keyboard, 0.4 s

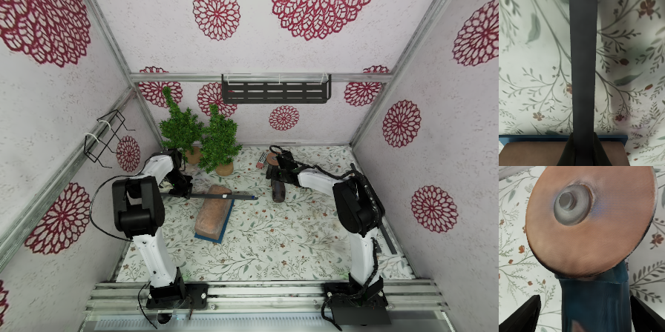R 132 743 554, -21 78 59, 95 29 -4, 88. L -281 733 425, 12 99 -3, 23 1 97, 14. Camera 795, 0 77 63, 100 0 0

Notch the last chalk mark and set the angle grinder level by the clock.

R> d7 r45 s34 k1 l1 L> x14
